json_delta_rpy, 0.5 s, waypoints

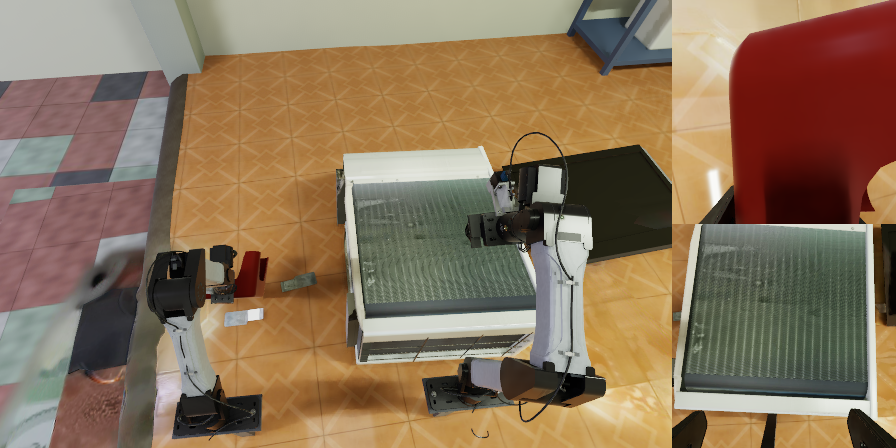R 274 -349 653, 51 1 -86, 2 -100 0, 92. L 384 365 228, 25 29 -92, 97 -3 26, 53. Camera -130 10 1319, 56 -3 -83, -8 -100 -2

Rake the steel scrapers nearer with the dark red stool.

{"right": {"position": {"x": 0.1, "y": 0.0, "z": 0.1}}, "left": {"position": {"x": 41.8, "y": 4.7, "z": 32.8}, "rotation": {"roll": 1.8, "pitch": 0.0, "yaw": -4.2}, "grip": 0.16}}
